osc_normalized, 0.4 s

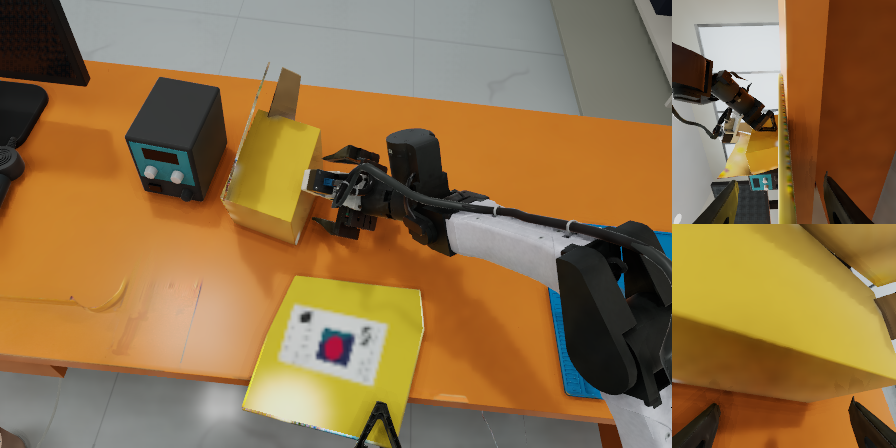R 517 -8 56, 46 75 -48, 81 -13 57, 91. L 182 -96 7, 99 -11 -3, -2 2 -100, 59. Camera 1 1 705, 57 -4 -82, 4 -100 7

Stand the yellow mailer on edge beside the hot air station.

[0.000, 0.000, 0.000, 0.000, 0.000, 0.000, -1.00, 0.000, 0.000, 0.011, -0.005, -0.010, 0.005, 0.34]
